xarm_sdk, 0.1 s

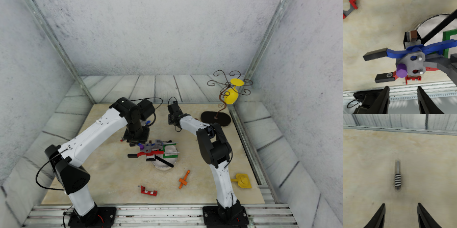R 543 -87 66, 69 5 -72, 7 -100 0, 46. L 270 92 214, 3 0 -100, -10 -99 0, 36. Camera -55 -55 792, 66 -1 -75, -1 -100 0
right.set_servo_cartesian([542.8, -86.6, 65.7, 179.9, -43.8, 4.3])
right.set_gripper_position(396)
left.set_servo_cartesian([269.8, 92.3, 214.2, -179.7, -1.5, -5.9])
left.set_gripper_position(311)

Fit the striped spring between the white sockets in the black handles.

right.set_servo_cartesian([555.2, -83.8, 66.5, 180.3, -45.8, 4.4])
right.set_gripper_position(401)
left.set_servo_cartesian([269.9, 92.2, 214.2, -179.7, -1.6, -5.8])
left.set_gripper_position(312)
